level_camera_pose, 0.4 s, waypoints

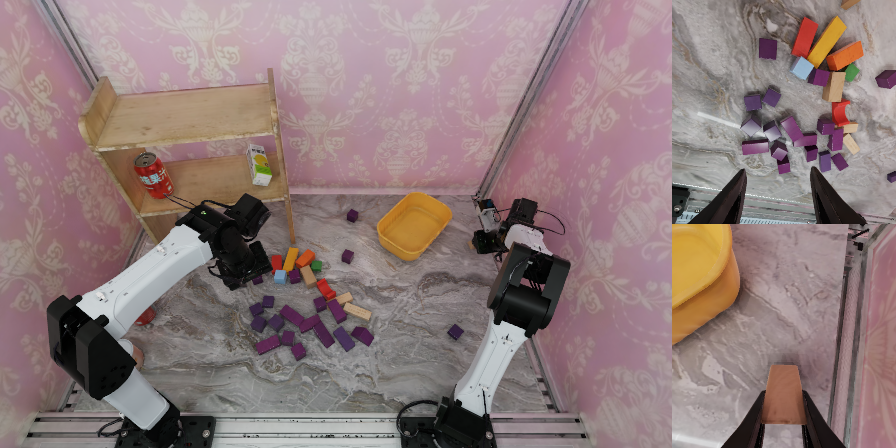R 434 829 619, -8 82 57, 99 -2 16, 28. L -185 697 415, 10 98 17, 88 -17 44, 52. Camera 886, 0 77 64, 100 0 0
R609707405492582557599498516028 L454674354510598517588483544052

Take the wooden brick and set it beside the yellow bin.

R607715403490583555599501517023 L454674354510598517588483545052
